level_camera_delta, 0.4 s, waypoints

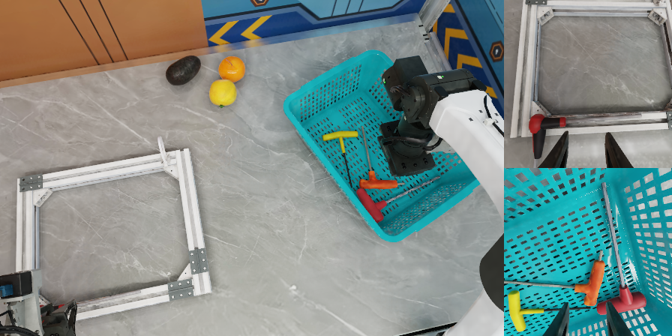R 287 690 263, 13 99 -5, 19 -7 -98, 35. L -304 645 -4, -4 80 60, 99 -5 13, 35. Camera 774, 1 94 35, 100 -1 0

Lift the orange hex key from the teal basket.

R506519487495513493501 L500500500500500500501
